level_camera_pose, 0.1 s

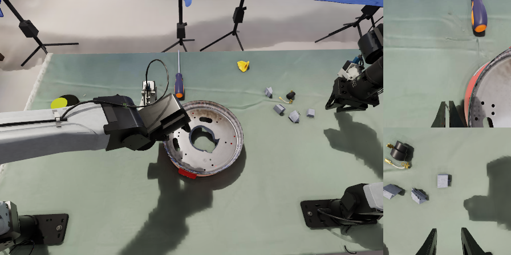R 450 481 318, 0 100 3, 96 1 -26, 32. L -96 497 262, -5 81 58, 100 4 3, 7. Camera 589, 3 89 45, 100 -3 0
R613620329500600503596501474032 L476624315495581558600504503007

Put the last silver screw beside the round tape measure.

R613618330500600506596502474032 L456622319487580559598500522000
